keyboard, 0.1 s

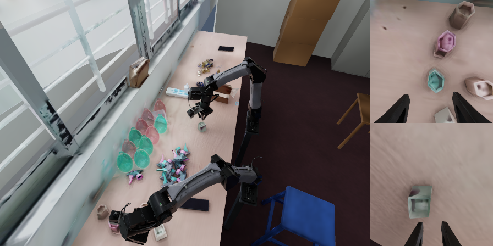R 106 857 858, -11 99 -3, -53 -3 85, 26. L -200 808 207, -56 83 2, 11 5 99, 60. Camera 949, 0 73 69, 100 0 0

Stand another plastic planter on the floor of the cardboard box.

L> s1
